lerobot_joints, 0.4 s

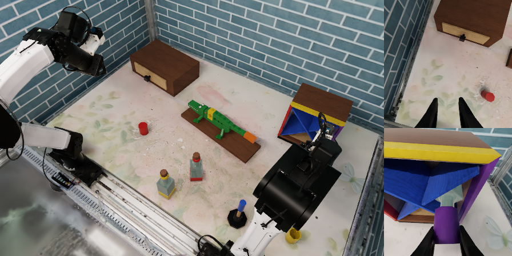R joints -10 104 41 39 -12 -9, 467 -352 106, 92 5 -39, 8 -99 7, 33. L joints 16 58 60 -57 1 1, 250 372 226, 55 15 -82, 25 -97 -1, 30. Camera -164 -296 817, 51 35 -78, 57 -82 0
{"right_j1.pos": -10.0, "right_j2.pos": 103.5, "right_j3.pos": 41.2, "right_j4.pos": 39.0, "right_j5.pos": -12.0, "right_j6.pos": -9.3, "right_grip.pos": 35, "left_j1.pos": 16.3, "left_j2.pos": 57.7, "left_j3.pos": 59.8, "left_j4.pos": -57.4, "left_j5.pos": 0.8, "left_j6.pos": 1.3, "left_grip.pos": 32}

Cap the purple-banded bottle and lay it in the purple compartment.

{"right_j1.pos": -9.9, "right_j2.pos": 109.3, "right_j3.pos": 45.6, "right_j4.pos": 38.8, "right_j5.pos": -11.9, "right_j6.pos": -8.9, "right_grip.pos": 15, "left_j1.pos": 16.3, "left_j2.pos": 57.7, "left_j3.pos": 59.8, "left_j4.pos": -57.4, "left_j5.pos": 0.8, "left_j6.pos": 1.3, "left_grip.pos": 32}
